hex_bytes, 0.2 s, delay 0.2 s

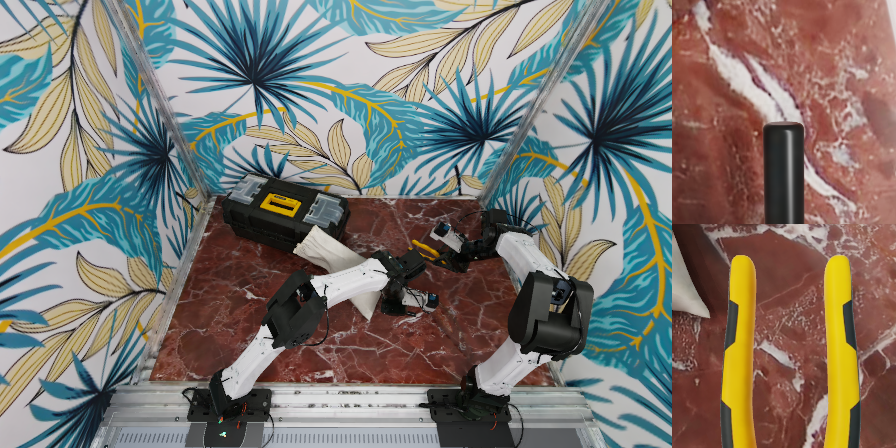R 327 750 478, -56 77 31, 51 2 86, 41. L 202 819 337, 33 94 -8, -24 0 -97, 12. Camera 868, 1 78 63, 100 -2 0

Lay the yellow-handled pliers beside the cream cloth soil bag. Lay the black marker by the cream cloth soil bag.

800800800800800800FFF7ED80B8227E67EA7F5FFF
